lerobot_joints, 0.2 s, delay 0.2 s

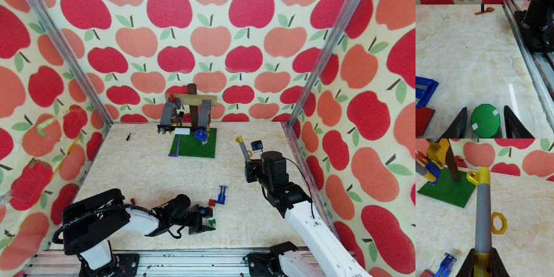R joints 14 57 43 -20 0 0, 315 -223 203, 80 20 -56, 24 -97 0, 20. L joints -59 105 29 42 27 16, 138 -69 32, 0 -87 -49, -100 0 -1, 45. Camera -59 -56 798, 65 0 -76, 0 -100 0
{"right_j1.pos": 14.4, "right_j2.pos": 57.2, "right_j3.pos": 42.8, "right_j4.pos": -20.2, "right_j5.pos": -0.1, "right_j6.pos": -0.1, "right_grip.pos": 20, "left_j1.pos": -59.1, "left_j2.pos": 104.7, "left_j3.pos": 29.3, "left_j4.pos": 42.0, "left_j5.pos": 27.2, "left_j6.pos": 16.2, "left_grip.pos": 47}

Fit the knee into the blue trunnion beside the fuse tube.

{"right_j1.pos": 13.9, "right_j2.pos": 62.6, "right_j3.pos": 48.8, "right_j4.pos": -28.8, "right_j5.pos": -6.9, "right_j6.pos": 11.0, "right_grip.pos": 0, "left_j1.pos": -54.6, "left_j2.pos": 94.4, "left_j3.pos": 24.8, "left_j4.pos": 34.6, "left_j5.pos": 30.8, "left_j6.pos": 18.8, "left_grip.pos": 45}
